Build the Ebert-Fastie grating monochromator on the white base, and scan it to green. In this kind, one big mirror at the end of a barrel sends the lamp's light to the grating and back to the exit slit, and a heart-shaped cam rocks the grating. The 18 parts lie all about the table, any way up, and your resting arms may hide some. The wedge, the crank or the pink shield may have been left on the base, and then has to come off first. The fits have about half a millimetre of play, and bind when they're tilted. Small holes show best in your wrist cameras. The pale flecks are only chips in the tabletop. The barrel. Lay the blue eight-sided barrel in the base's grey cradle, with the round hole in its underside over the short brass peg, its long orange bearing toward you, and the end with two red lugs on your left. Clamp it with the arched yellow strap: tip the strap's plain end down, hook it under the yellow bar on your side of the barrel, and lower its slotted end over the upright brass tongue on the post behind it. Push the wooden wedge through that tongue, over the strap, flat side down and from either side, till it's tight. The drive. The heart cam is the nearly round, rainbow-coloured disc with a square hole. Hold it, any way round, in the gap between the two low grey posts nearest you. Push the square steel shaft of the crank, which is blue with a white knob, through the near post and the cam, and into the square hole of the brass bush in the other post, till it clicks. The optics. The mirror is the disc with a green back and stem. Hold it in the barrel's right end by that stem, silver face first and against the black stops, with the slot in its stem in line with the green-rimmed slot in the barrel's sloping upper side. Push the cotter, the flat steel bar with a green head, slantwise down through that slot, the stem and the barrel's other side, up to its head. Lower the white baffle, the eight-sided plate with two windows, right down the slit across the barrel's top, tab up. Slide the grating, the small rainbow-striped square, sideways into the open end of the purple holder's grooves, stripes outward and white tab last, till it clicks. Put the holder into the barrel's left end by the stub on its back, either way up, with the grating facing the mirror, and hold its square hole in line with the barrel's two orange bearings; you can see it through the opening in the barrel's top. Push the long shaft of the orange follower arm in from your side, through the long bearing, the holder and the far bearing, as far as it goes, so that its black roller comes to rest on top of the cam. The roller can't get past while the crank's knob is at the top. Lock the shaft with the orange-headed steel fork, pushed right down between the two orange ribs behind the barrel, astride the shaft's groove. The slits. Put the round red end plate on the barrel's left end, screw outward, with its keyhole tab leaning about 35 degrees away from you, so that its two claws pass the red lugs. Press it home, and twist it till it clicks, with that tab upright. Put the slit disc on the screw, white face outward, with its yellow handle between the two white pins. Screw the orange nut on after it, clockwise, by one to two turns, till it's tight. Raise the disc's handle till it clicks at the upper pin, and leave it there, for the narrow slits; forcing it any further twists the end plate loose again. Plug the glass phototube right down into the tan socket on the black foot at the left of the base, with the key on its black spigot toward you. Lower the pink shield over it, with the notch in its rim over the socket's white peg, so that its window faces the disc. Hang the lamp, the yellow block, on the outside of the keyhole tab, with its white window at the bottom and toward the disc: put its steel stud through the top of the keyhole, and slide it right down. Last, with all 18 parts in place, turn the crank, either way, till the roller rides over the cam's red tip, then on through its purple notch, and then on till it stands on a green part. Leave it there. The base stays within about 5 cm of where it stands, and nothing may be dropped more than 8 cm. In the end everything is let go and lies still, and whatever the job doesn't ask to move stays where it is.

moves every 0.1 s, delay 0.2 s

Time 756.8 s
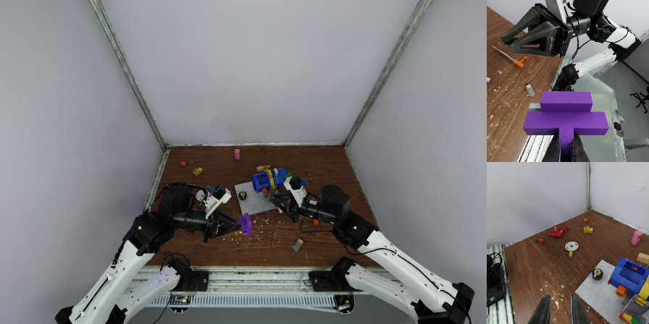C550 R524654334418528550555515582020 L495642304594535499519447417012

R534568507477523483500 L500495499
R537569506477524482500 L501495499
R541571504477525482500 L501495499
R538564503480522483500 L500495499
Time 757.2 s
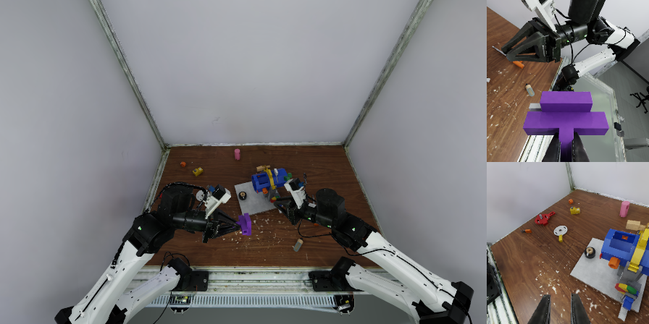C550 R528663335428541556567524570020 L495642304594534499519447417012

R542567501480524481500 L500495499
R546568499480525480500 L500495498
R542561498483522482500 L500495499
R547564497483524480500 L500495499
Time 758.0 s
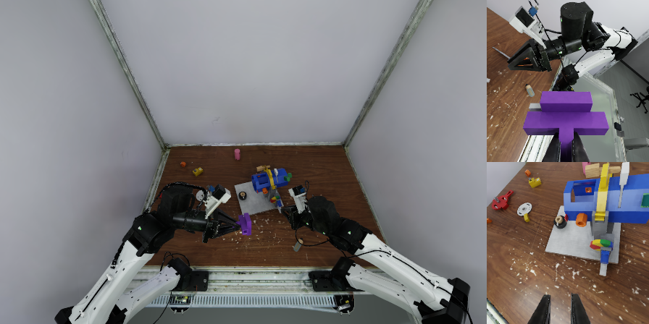C550 R538680336450560563586527543020 L495641304594534499519447417012

R544549493488518481500 L500497499
R550547492489520480500 L500498499
R557553490489523477500
R553551489490520478500
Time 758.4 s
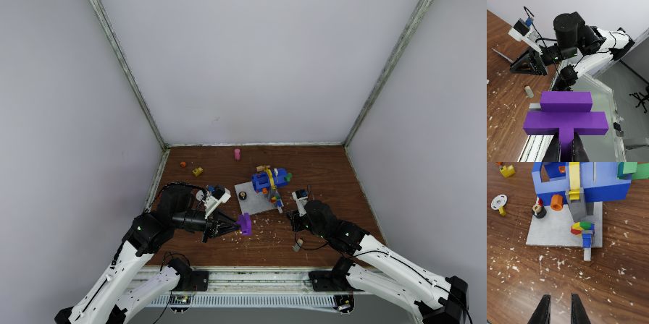C550 R543687336462567564592523531020 L495641304594533499518447417012

R549544490491517479500
R554542490492519478500
R562546488493522475500
R558544487492520476500
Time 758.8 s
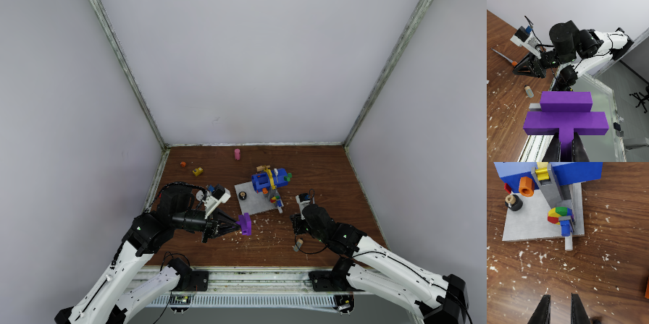C550 R549694335474571565596518519020 L495641304594533499518447417012

R552537487493517478500
R554533488495517477500
R560538486495519474500
R558536485494517475500
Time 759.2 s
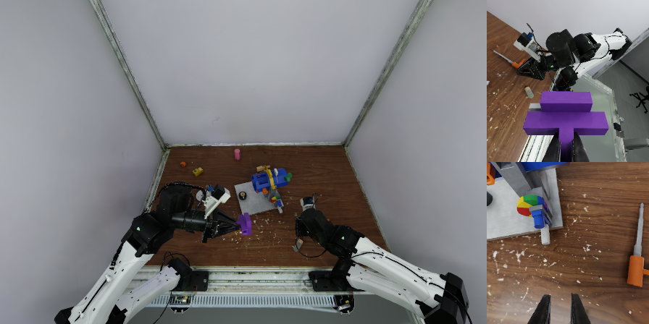C550 R555700334486574566599511508020 L495640304594533499518448417012

R558533485496516475500
R557528486497515476500
R553527486496514476500
R552525487497513477500
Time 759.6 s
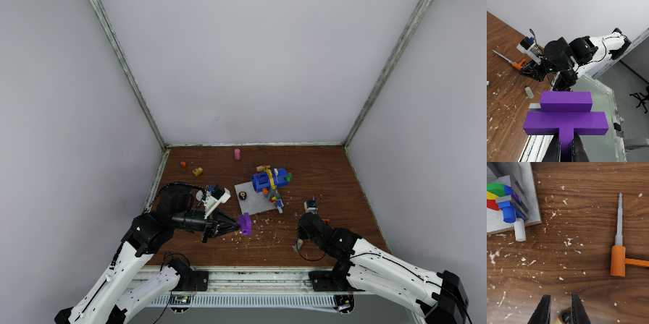C550 R562705333498575566600503499020 L495640304594533499518448417012

R550522488497512478500
R551523487497511478500
R548520488497511478500
R545519491497510480500
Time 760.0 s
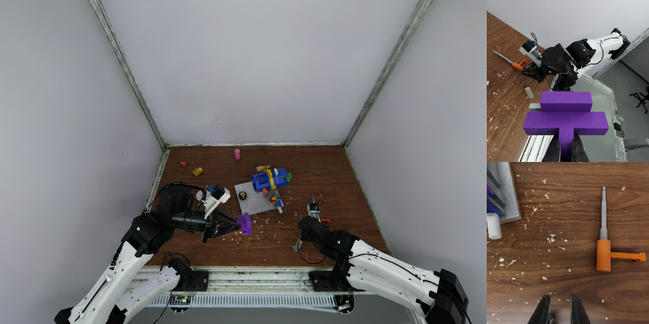C550 R566709332507574566600497493020 L495640304594533499517448416012

R542518493497509481500
R540519495497508483500
R539519496496507483500
R538518494496506483500
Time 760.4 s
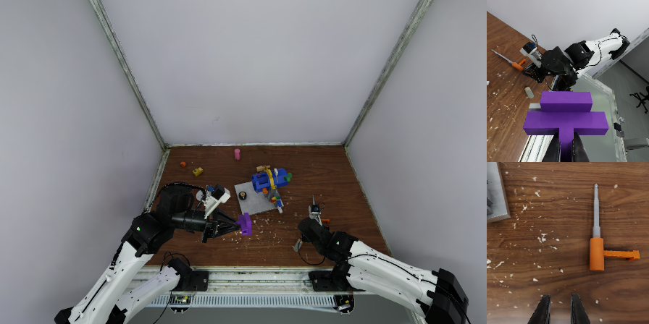C550 R569711332510573567599495490020 L495640304594533499517448416012

R535516491495505483500
R533516489494505483500
R533516488494505483500
R534516487493506483500
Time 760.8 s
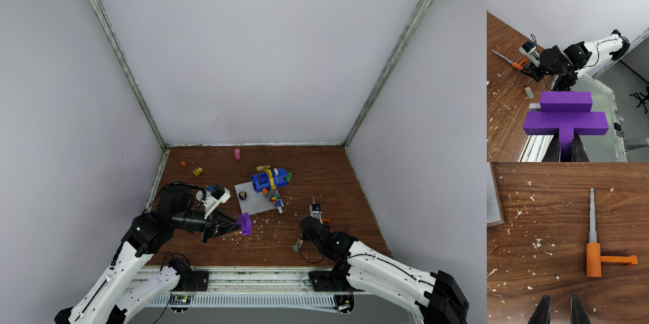C550 R570711334512572569599495489020 L495640304594533499517448416012

R534516487493506483500
R534516486493506483500
R534516487493506483500
R534515487493506484500
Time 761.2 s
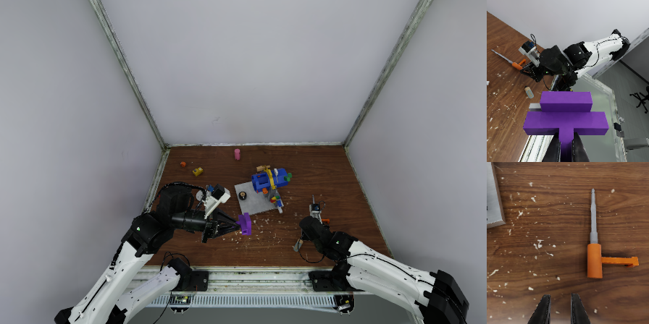C550 R570711334511572569599494489020 L495640304594533499517448416012

R535515487494506484500
R534515487494506484500
R534515487494506484500
R534516486493506483500
R534516486493506484500
R534515486494506484500
R535515487494506484500
R534516486493506484500
R535516486493506483500
R534516486493506483500
R534516486493506484500
R535515487494506484500
R535515487494507484500
R534516486493506484500
R534516486493506484500
R534515486494506484500
R534515486494506484500
R500500500500500500500
R500500500
R504502499
R514506495497503493500
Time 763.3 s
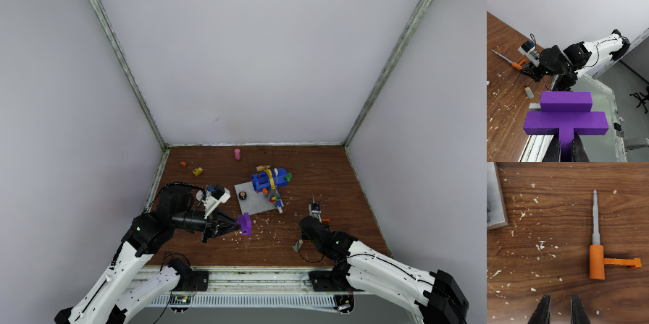C550 R568711335508571570600498491020 L495640304594533499517448416012

R515507495497503493500
R508504497498502496500
R504502499499501498500
R509504498498502496500
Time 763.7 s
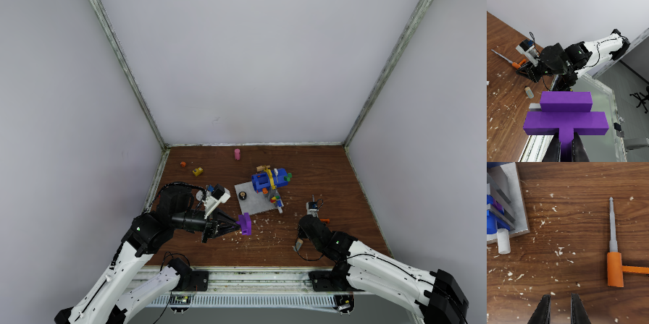C550 R563708337501569572600505494020 L495640304594533499517448416012

R515507496497503493500
R520511494496505490500
R523512494496505489500
R523513494496505489500
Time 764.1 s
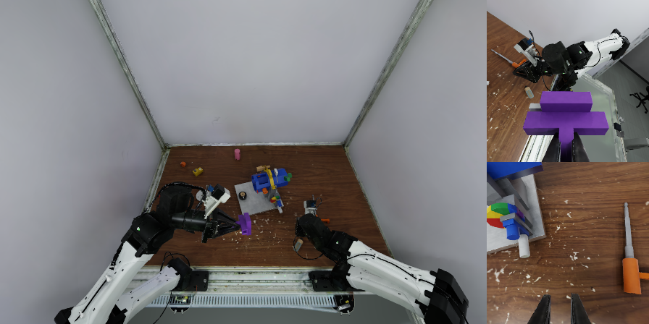C550 R559706338494568574599512497020 L495640304594533499517448416012

R524513494496506489500
R525513494495506488500
R525514493495506488500
R525514493495506488500
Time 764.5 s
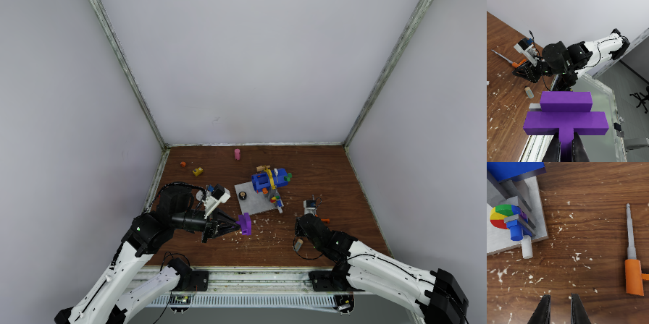C550 R558706338493567574599513498020 L495640304594533499517448416012

R525514493495506488500
R525514493495506488500
R526514493495506488500
R526514493495506488500
R526514493495506488500
R500500500500500500500
hold
R503502499
R514508498498504494500
R519512497496505491500
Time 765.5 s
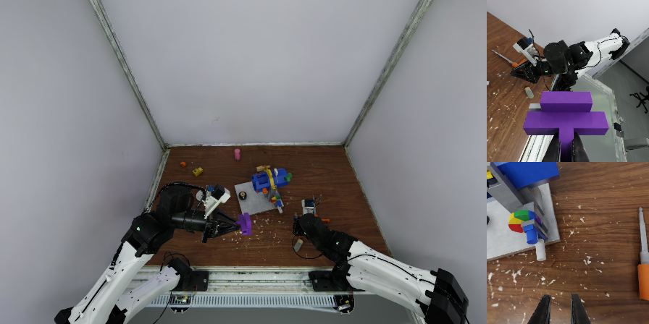C550 R554703339486564575598519502020 L495640304594533499517448416012

R521514496496505490500
R522515496495506490500
R523515496495506489500
R523515496495506489500
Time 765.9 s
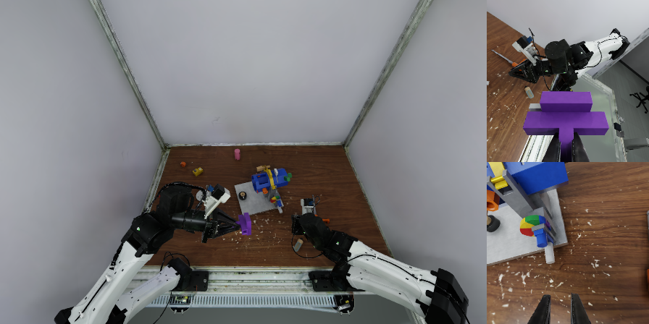C550 R553702339483563576597522504020 L495640304594533499517448416012

R523515496495506489500
R524516496495506489500
R524516496495506489500
R524516496495506489500
R533506491494508485524
R543495487492510481524
R552503483490512476512
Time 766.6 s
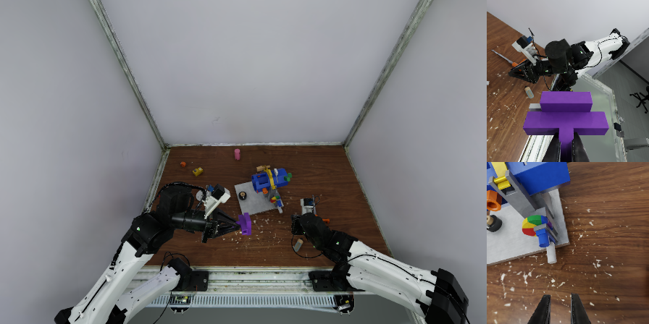C550 R552702339482563576597523504026 L495640304594533499517448416012

R560520480488514471500
R562542478487514469500
R559546478487513469500
R551540482490511474500
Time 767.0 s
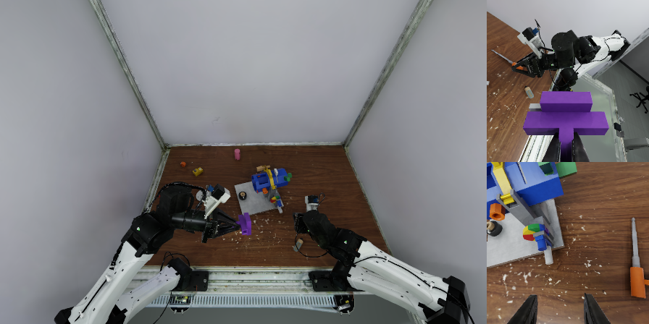C550 R556695337488565575598518500044 L495640304594533499517448416012

R547539485491510476500
R543536487493510479500
R540535488493509480500
R538532489494509481500
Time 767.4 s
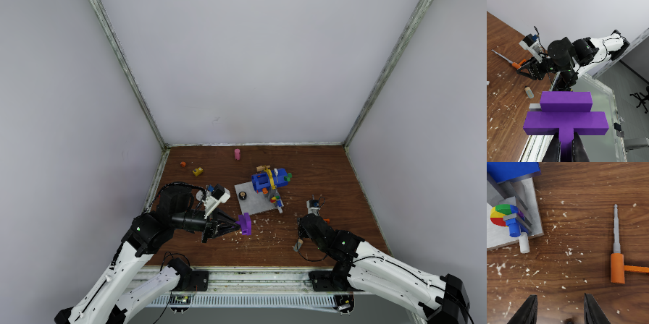C550 R561702335497569572600508496044 L495640304594533499517448416012

R535525491495508482500
R534523494496508483500
R534522496496507484500
R535524497496507484500
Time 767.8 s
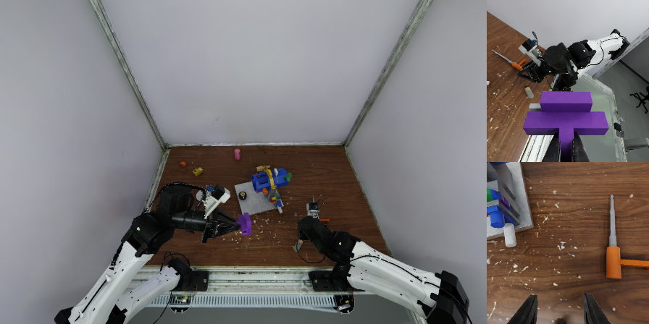C550 R563706334501571570600504495044 L495640304594533499517448416012

R535524497496507484500
R534523495495506484500
R533522493494506484500
R532521491494506484500
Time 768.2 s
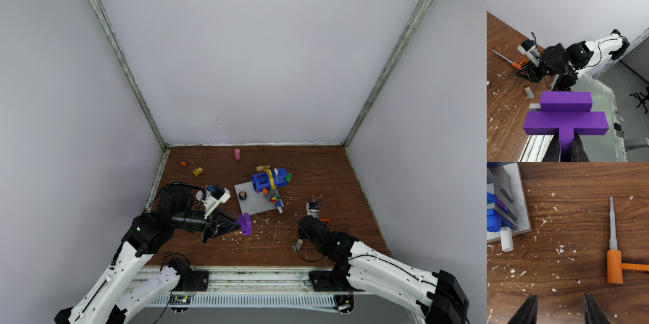C550 R563708336501570572600505494044 L495640304594533499517448416012

R532521490494506484500
R532521489493506484500
R533521489493506484500
R533521489493506484500
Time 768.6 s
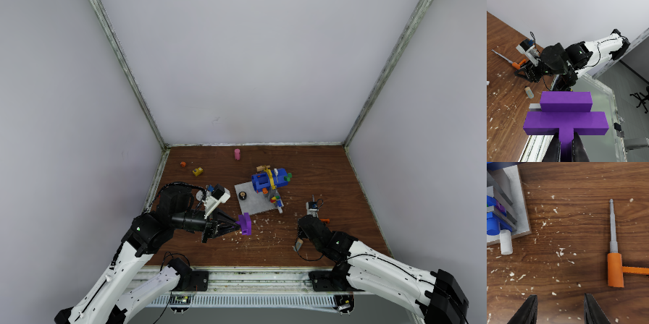C550 R563708337501569572600505494044 L495640304594533499517448416012

R533520488493506484500
R533521488493506484500
R533521488493506484500
R533521488493506484500
R533521488493506484500
R533521488493506484500
R531518489494506485500
R526513491495504487500
R519508493496503491500
